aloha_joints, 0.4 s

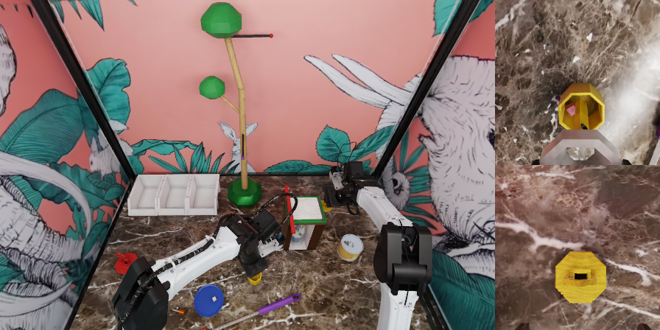R joints -2 124 102 -38 -5 -9, 538 -312 94, 49 7 -87, 13 -99 0, 64. L joints -47 110 93 -63 1 14, 271 6 112, 9 -13 -99, -87 -49 -1, 45. Camera -48 15 882, 70 1 -71, 0 -100 -1
[-0.816, 1.926, 1.614, -1.097, 0.022, 0.243, 0.49, -0.041, 2.157, 1.783, -0.670, -0.088, -0.152, 0.70]

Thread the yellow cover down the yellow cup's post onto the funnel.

[-0.816, 1.926, 1.619, -1.101, 0.022, 0.242, 0.00, -0.039, 2.183, 1.793, -0.654, -0.078, -0.138, 0.70]
